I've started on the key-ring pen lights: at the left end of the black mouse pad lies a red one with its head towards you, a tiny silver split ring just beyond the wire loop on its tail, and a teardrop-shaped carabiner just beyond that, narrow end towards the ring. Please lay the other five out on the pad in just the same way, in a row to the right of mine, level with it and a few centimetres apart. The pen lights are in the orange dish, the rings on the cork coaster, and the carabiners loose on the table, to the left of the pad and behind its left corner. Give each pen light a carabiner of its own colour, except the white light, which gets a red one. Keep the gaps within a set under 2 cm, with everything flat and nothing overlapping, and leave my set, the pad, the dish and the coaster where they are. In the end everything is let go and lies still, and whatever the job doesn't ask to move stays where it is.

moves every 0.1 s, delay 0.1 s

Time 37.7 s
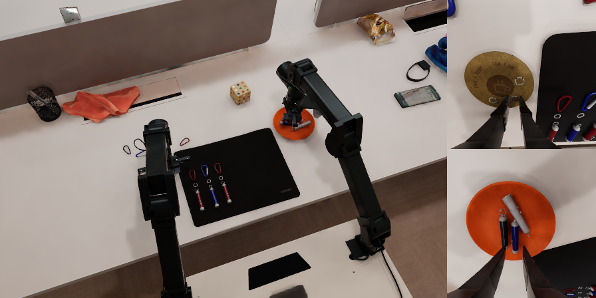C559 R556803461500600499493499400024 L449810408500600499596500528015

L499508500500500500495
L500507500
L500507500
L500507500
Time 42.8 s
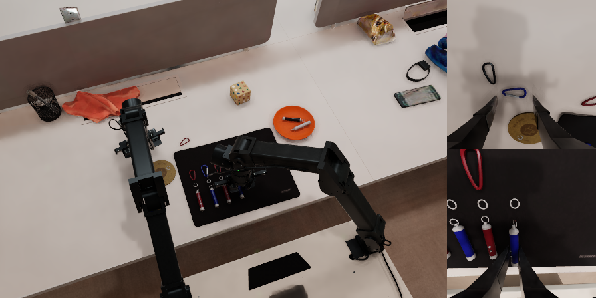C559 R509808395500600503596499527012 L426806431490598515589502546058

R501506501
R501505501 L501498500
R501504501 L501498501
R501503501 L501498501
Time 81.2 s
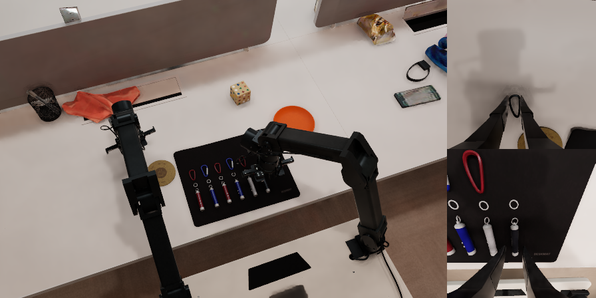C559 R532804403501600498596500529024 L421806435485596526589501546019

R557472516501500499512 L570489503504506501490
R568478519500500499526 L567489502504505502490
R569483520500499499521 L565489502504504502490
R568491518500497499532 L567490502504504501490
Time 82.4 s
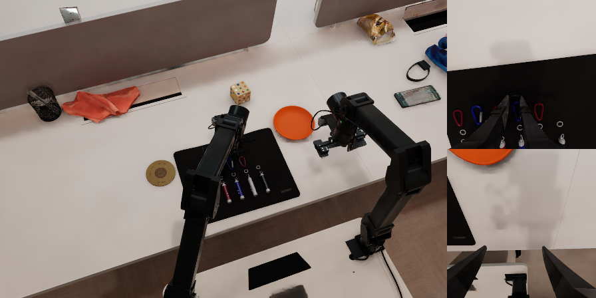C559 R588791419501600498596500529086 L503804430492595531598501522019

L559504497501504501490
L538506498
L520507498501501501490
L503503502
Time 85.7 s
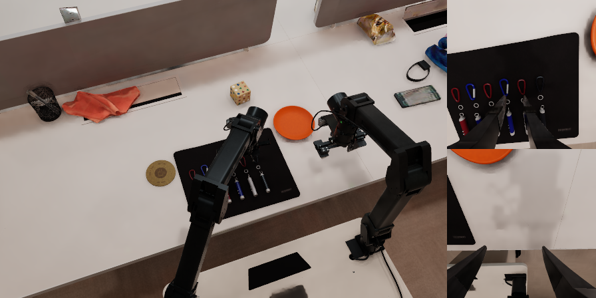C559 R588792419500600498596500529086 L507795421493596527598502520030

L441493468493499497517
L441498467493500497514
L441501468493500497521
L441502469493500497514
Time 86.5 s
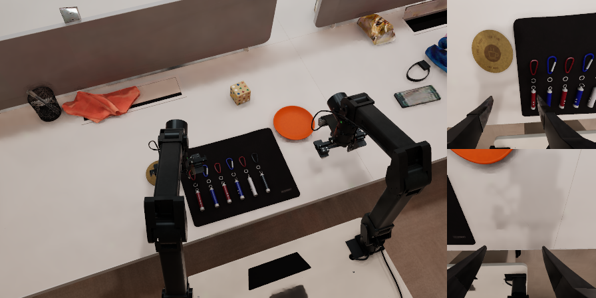C559 R588792419500600498596500529086 L459791397496599511596501528076

L445503466492500497508
L448502467492500497500
L465502477494501497500
L481502486495502497500
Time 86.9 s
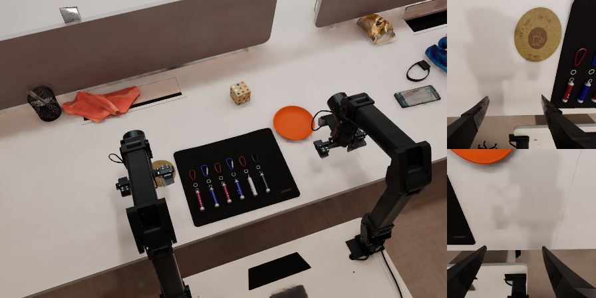C559 R588792419500600498596500529086 L437791385497600502595502531086

L495502495497502497500
L500504497498501497500
L502504498499501497500
L502504499
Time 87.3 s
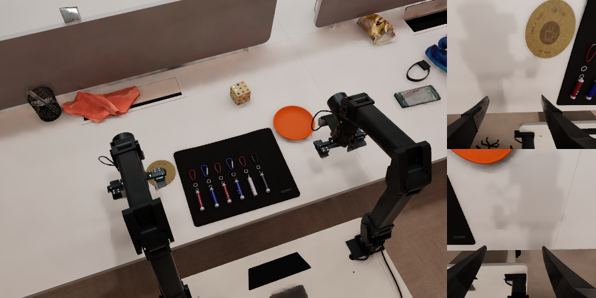C559 R588792419500600498596500529086 L433790383498600500595502530086

L502503499
L503503499
L502503499
L501502499
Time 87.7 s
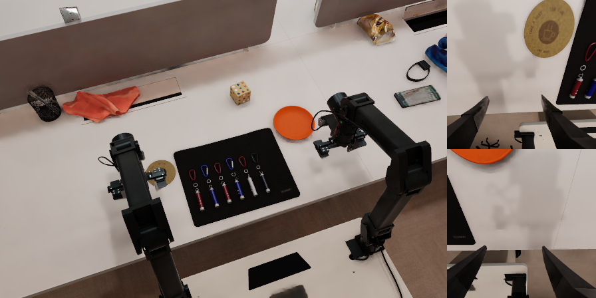C559 R588792419500600498596500529086 L433791383499600500596501530086

hold
hold
hold
hold
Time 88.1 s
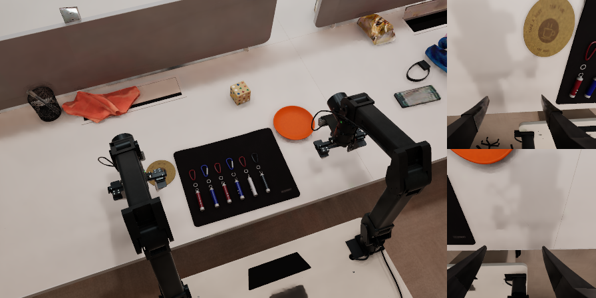C559 R588792419500600498596500529086 L434791383500600500596500529086

hold
hold
hold
hold
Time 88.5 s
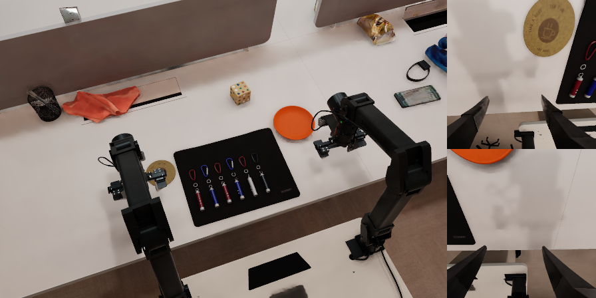C559 R588792419500600498596500529086 L434791383500600500596500529086

hold
hold
hold
hold
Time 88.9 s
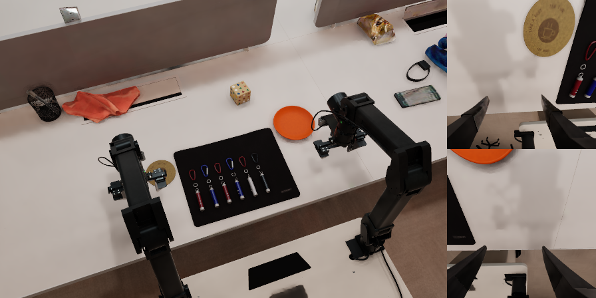C559 R588792419500600498596500529086 L434791383500600500596500529086

hold
hold
hold
hold
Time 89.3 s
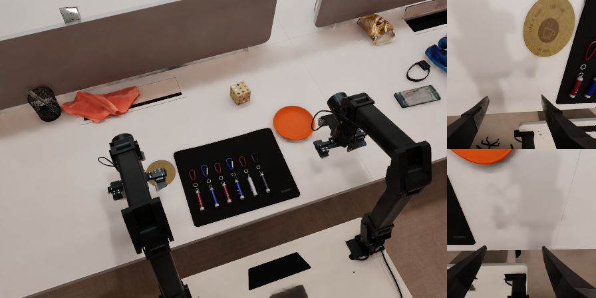C559 R588792419500600498596500529086 L434791383500600500596500529086

done
